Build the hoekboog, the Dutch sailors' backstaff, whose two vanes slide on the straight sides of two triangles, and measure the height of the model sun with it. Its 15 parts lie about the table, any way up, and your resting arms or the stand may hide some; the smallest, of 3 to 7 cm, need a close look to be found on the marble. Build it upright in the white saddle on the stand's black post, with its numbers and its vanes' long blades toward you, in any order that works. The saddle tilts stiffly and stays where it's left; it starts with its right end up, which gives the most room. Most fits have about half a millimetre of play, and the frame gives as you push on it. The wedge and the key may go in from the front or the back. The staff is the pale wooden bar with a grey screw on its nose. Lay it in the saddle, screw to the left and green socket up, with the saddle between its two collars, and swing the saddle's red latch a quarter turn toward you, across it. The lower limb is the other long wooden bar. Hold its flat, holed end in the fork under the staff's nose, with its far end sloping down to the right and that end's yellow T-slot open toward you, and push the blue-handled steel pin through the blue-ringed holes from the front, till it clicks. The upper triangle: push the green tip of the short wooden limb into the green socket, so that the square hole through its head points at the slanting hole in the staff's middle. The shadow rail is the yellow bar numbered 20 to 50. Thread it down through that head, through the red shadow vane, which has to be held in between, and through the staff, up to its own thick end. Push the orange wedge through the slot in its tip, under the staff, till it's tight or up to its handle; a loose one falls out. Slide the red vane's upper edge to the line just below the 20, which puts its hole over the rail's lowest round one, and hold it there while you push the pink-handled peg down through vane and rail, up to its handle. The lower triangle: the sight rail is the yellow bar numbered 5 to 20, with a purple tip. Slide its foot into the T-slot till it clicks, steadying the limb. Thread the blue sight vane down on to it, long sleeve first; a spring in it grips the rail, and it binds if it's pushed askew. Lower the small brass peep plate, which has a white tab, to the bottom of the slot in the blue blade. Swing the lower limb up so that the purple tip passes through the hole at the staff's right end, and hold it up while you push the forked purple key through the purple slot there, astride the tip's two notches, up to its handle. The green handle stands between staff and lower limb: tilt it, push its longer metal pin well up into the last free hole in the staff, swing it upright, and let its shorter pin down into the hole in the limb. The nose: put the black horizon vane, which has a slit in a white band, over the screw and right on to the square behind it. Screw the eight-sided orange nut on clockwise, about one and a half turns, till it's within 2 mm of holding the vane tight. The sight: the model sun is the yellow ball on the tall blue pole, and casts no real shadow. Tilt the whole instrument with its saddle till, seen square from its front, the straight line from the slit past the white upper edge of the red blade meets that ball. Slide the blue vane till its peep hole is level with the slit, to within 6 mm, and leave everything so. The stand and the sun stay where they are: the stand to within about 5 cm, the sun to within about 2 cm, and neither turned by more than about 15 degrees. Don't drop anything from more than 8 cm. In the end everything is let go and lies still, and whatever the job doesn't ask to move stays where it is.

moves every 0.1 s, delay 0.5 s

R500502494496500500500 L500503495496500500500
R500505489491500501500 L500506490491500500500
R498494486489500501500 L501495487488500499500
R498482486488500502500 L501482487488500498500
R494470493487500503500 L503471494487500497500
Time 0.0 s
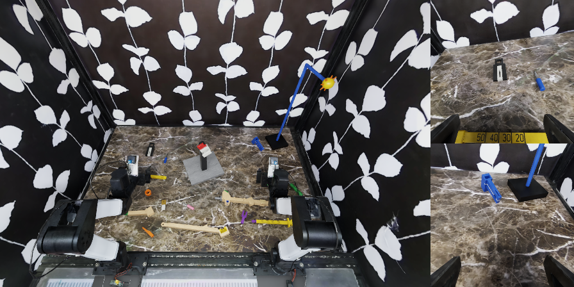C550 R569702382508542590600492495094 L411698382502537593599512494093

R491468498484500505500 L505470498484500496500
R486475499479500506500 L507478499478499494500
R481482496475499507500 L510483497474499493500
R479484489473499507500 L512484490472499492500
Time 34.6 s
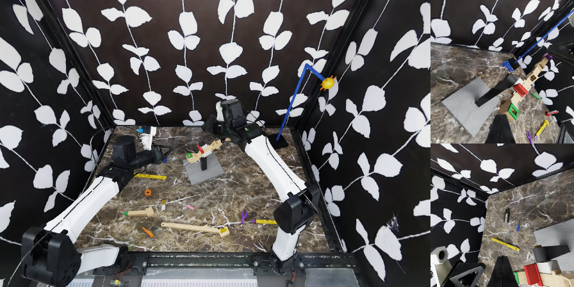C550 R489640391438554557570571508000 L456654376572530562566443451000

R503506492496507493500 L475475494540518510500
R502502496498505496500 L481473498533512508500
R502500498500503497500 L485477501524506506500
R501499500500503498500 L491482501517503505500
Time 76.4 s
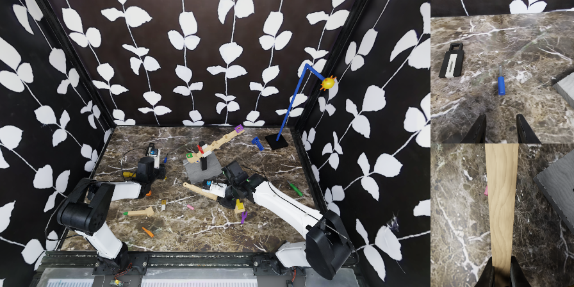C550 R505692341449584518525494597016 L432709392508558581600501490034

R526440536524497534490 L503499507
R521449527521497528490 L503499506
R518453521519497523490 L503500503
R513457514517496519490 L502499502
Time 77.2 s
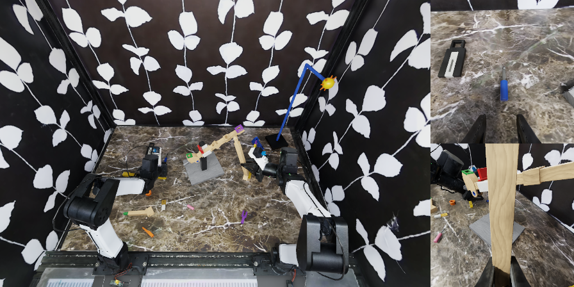C550 R532669371416525548548492587016 L432710394503560580600501495034

R504485500508499504490
R501487496507498502490
R499487495507498501490
R498487494507498500490
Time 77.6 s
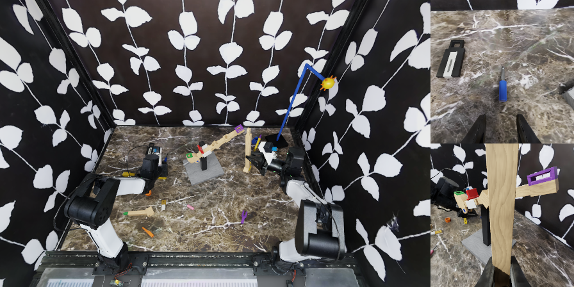C550 R536664377414508551550495586016 L433710395503560580600501496034

R498488494507499500490
R498489494507499499490
R498489494507499499490
R498489495507499499490
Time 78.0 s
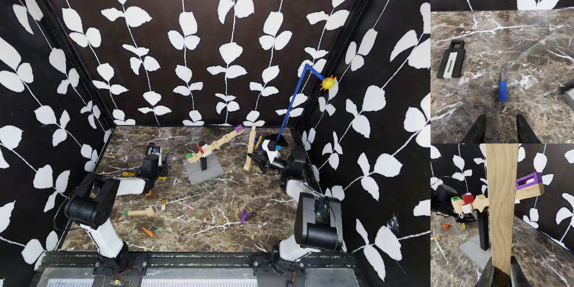C550 R538663379414503551551497586016 L433710395503560580600501496034

R498489496506499499490
R499490497505499499490
R499492498504500500490
R499495499
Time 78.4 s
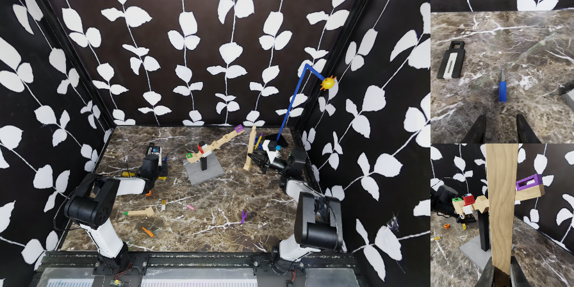C550 R538663379414503551551497586016 L433710395503560580600501496034

hold
hold
hold
hold
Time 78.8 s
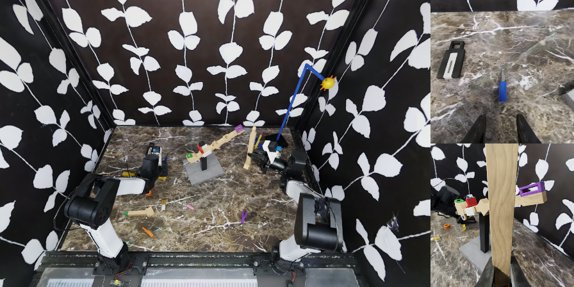C550 R538661378413501550550492586016 L433710395503560580600501496034

hold
hold
hold
hold
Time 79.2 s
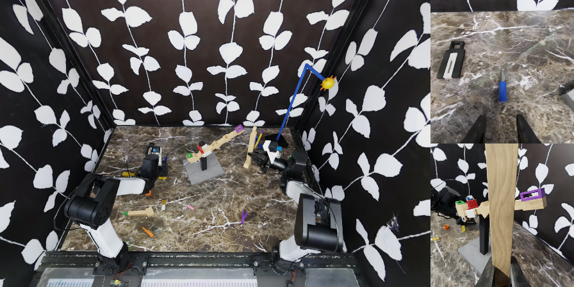C550 R538660378413500550550491586016 L433710395503560580600501496034

L501504504499501500500
L502507508
L503511515498502500500
L504515519497502500500
L503514518497502500500
L501511512497502500500
L499511509
L499512507
L499514507
L499514507
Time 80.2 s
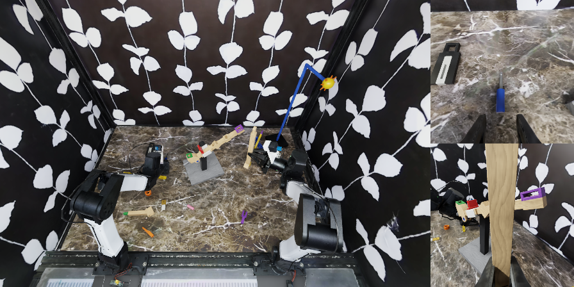C550 R538660377413500550550491586016 L434712399503560580600501495034

L499511506
L498510507
L498510507
L498509505
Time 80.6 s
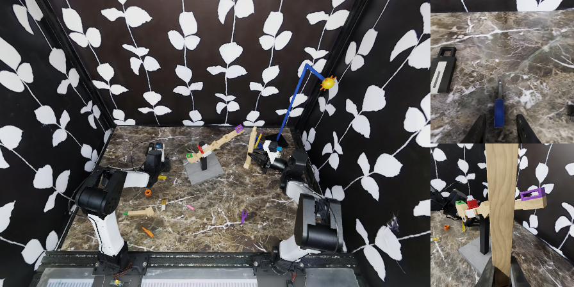C550 R538660377413500550550491586016 L434714403504560580600501495034

L499508503
L499506502
L499505502
L499505502
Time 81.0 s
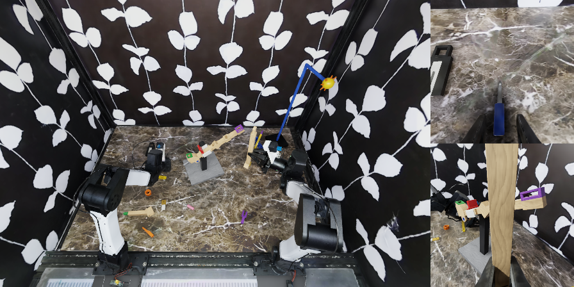C550 R538660378413500550550491586016 L434716405504561579600501495034

L499505502
L499505501
L500503501
hold
hold
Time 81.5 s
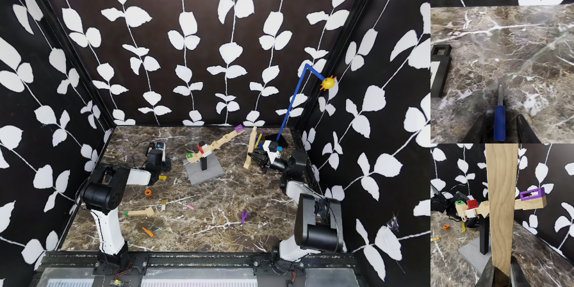C550 R538660378413500550550491586016 L434717405504562579600501495034

hold
L500500500500499500466
L500500499500499500466
L500500499500499500487
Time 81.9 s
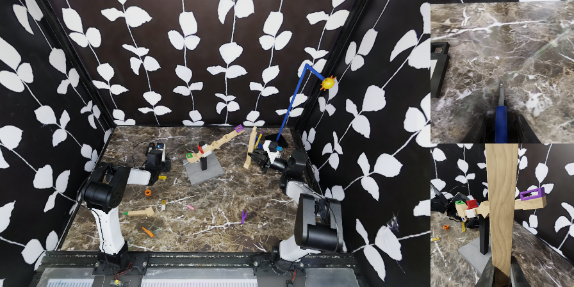C550 R538660378413500550550491586016 L434718406504562578600501494034

L500500500500499500490
L500500499500500500490
L500500499500500500490
hold
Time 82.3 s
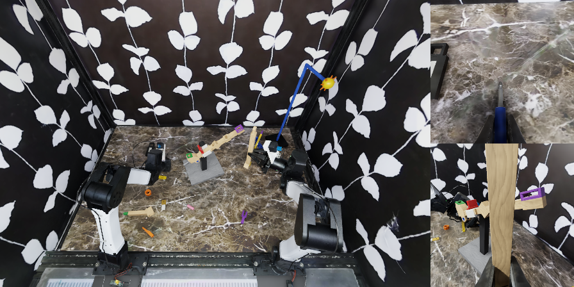C550 R538660378413500550550491586016 L434718406505562578600501494012

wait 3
R502506505506503495490 L500499498499500500490
R502511510513505490490 L499498496497500501490
R502523516522508482490 L498490495496498500490
R501535520527510476490 L497481494496497500490
R498548520527510472490 L499470486497491497490
R496553519527509470490 L502460481499486495490
R497551517526508470490 L509456468502479491490
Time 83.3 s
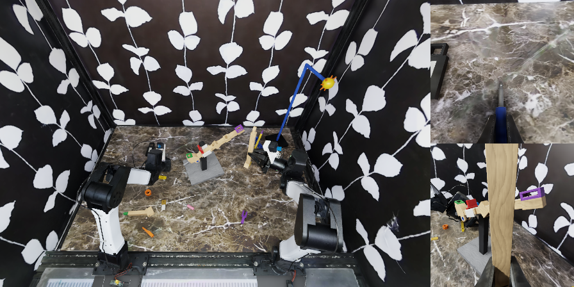C550 R538660378414500551551488585016 L434718406505562578600501494011

R498547515524507470490 L516460454503475488490
R499538516524508472490 L516469440504473486490
R499530518523509474490 L512476434504472485490
R498519523524513477490 L509479436507474484490
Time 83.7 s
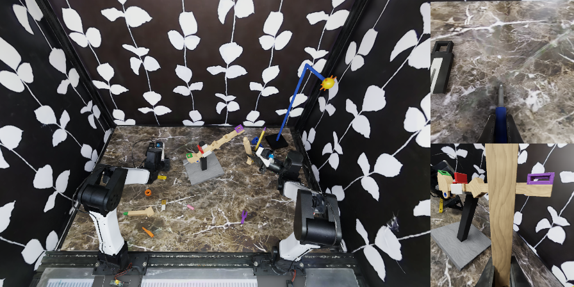C550 R538669382419505559552459575016 L433714404502565576600500497011

R498511528524516480490 L508479439510475482490
R496502529524519483490 L510484440513478479490
R496496530525522485490 L512487439515480476490
R496492525524522487490 L514489440516484473490
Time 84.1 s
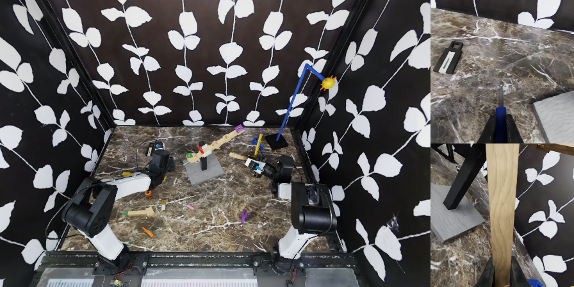C550 R537684386427514567542433561016 L443700391497560580598487514011

R497491521523522489490 L517487442518486469490
R497491515520521491490 L522480457517489467490
R495491510518520493490 L527475471516491467490
R489492503514515495490 L532469492514491468490
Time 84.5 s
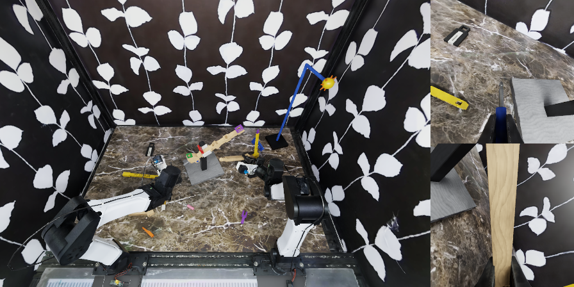C550 R534690392439515578534416543016 L452694372495552585590466526011

R484493499510510496490 L537468504513492470490
R483492496507505498490 L541468512511492471490
R483493495505501499490 L542465514511493471490
R490494497504500500490 L536469511509494475490
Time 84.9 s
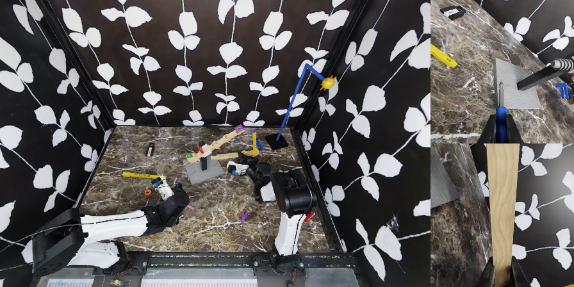C550 R529691397455507589530407523016 L463691353505541591576439523011

R495494498504500500490 L531474509507495479490
R499494500504501500490 L522484505505497486490
R499494500504500500490 L515491503503498492490
R498494500504500500490 L507496500501498496490
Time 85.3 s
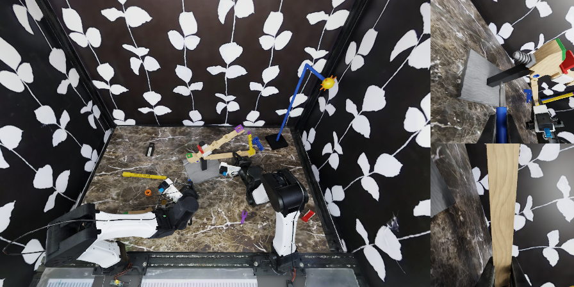C550 R523691396462503592527405515016 L476684354510528595554418518011

R498494499504500500490 L503497499
R498494499504500500490 L501497499
R498497499 L499499498
hold
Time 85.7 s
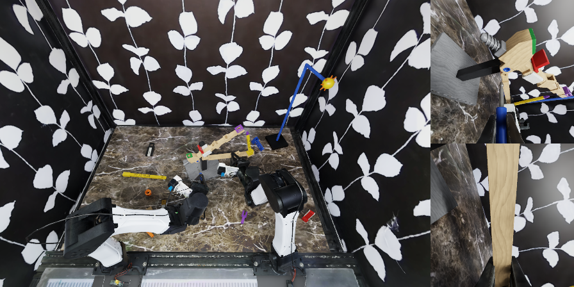C550 R522691395462504593527405515016 L486677357512519597536408514011

R500502500
R500504500
R500503500
R500503500
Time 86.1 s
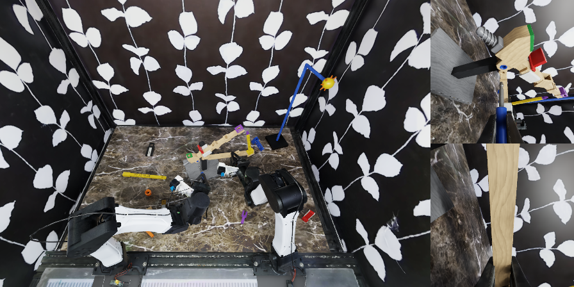C550 R521689395462501593527404512016 L488676358512518597533406513011

R500502500
hold
hold
hold
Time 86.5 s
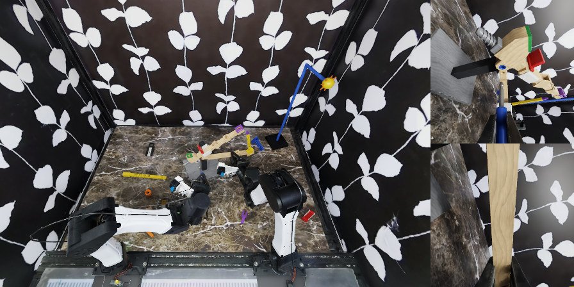C550 R521689395462499593527404510016 L488676357511518598532406514011

hold
R500501500501499501490
R499501501503498502490
R499500501503498502490
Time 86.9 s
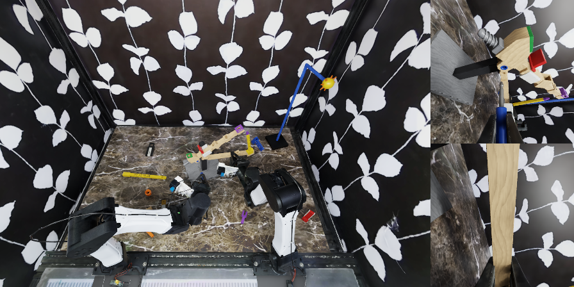C550 R521689395463500593527404510016 L487676357511519598533407514011

R500497501503498502490
R500491501503498503490
R500490501503498503490
R499493501502498502490
R499494501
R500495501
R500496501
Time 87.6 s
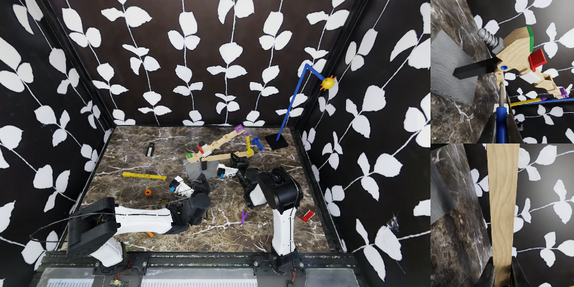C550 R521691395462499593527404510016 L487676357511519598534407514011

R501497501
R501497501
R501497501
R501497501
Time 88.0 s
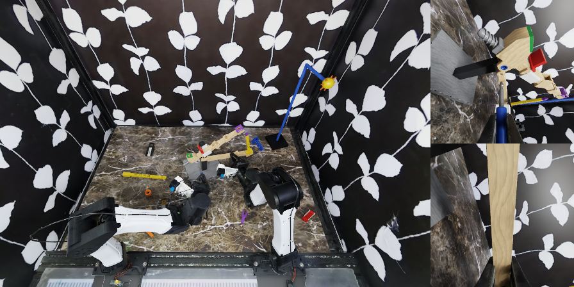C550 R520690395460498592528404509016 L487676357511519598534407514011

R500497501
R500497501
R500498501
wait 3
R500498499
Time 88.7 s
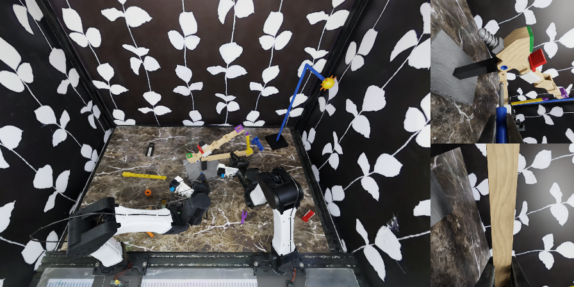C550 R521690395460497592528405509016 L487676357511519598534407514011

R499496499
R499496499
R499495499
R499497499
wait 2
R499503499
R500502499
hold
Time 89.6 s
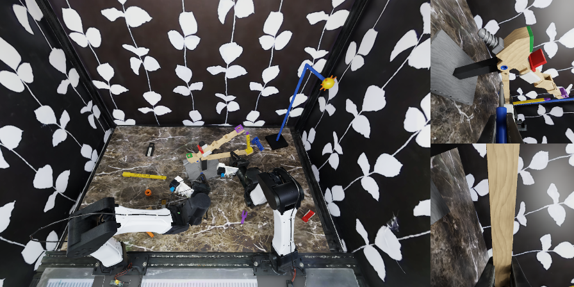C550 R521688395460496592529405508016 L487676357511519598534407514011

hold
hold
hold
hold
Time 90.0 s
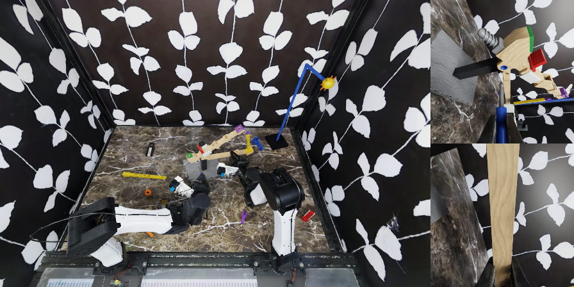C550 R521688395460496592529405508016 L487676357511519598533407514011

R500502499
R499503499
R499503499
R499504499
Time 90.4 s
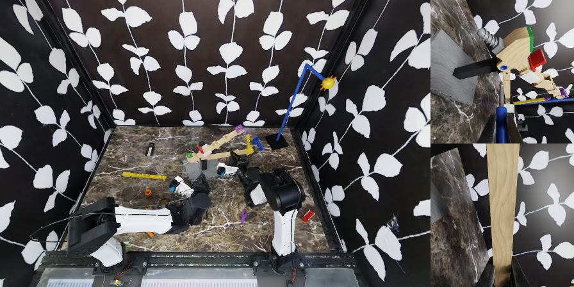C550 R521688395460497592528405509016 L487676357511519598533407514011

R499504499
R499503499
R499504499
R499504499
R499503499
R499503499
R499503499
R499503500
R499503500
R500503500
R500502500
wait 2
R499501500
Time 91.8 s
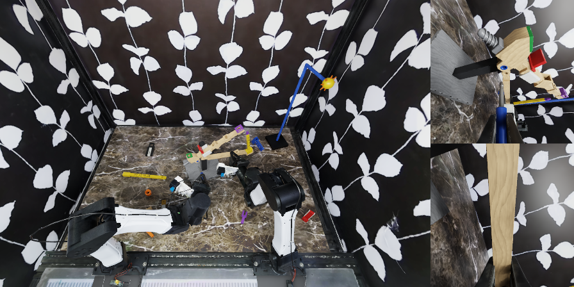C550 R520688395460496592529405508016 L487676357511519598533407514011

R497500499
R496499499
R495498498
R495498498
R496497498
R496497499
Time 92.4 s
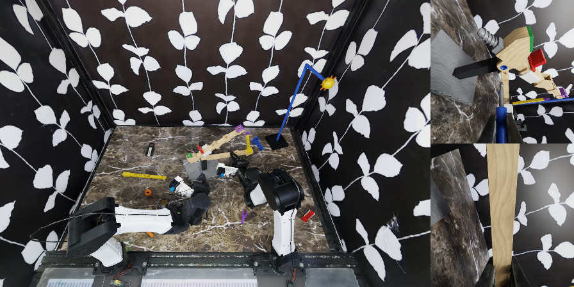C550 R520689395460497592528405509016 L488676357511519598533407514011

R497496499
R496496499
R496495498
R497496499
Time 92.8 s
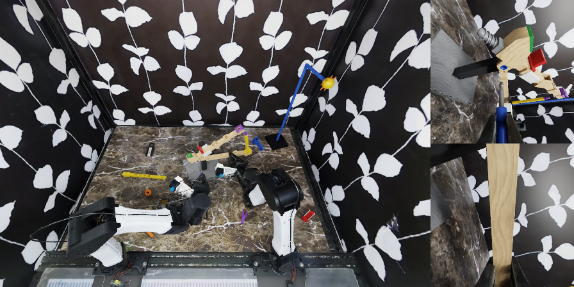C550 R518689394460497592528405509016 L488676357511519598533407514011

R497495499
R496495499
R496495499
R497495499
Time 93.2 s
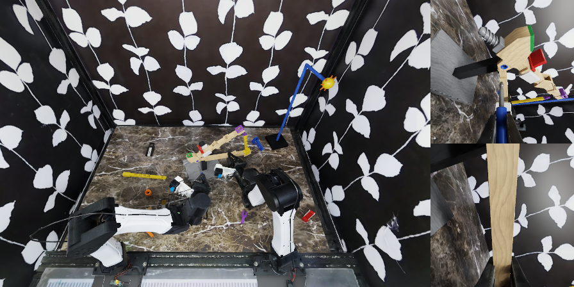C550 R518689394461497592528405509016 L488676357511519598533407514011

R497495499
R497495499
R497495500
R500500500500500500490
hold
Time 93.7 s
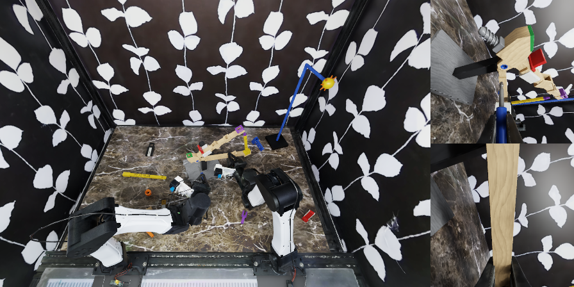C550 R518689394461497592528405509016 L488676357511519598533407514011

hold
hold
R502500501
R504501502501498500490
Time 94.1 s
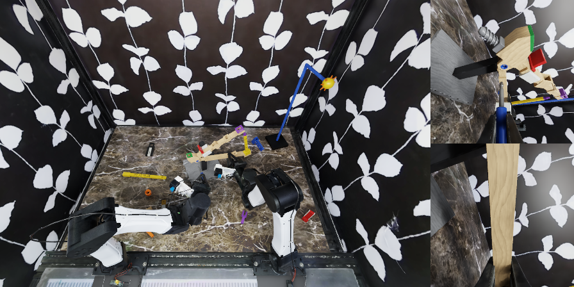C550 R518689394461498592528405510016 L488676357511519598533407514011

R508502503
R511503505500499500490
R510504504
R511505505
R509506504499500500490
R506506503
R505506503498500500490
R503503503
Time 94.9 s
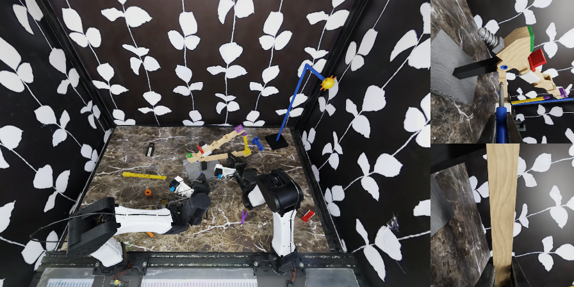C550 R518689394460498592528404510016 L488676357511519598533407514011

R503499503498499501490
R504498503
R505496504
R504494503
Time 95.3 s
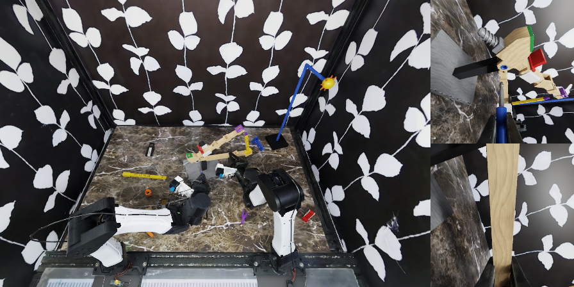C550 R519689394461498592528404510016 L488676357511519598533407514011

R504494503
R504494504
R504493504
R503494503
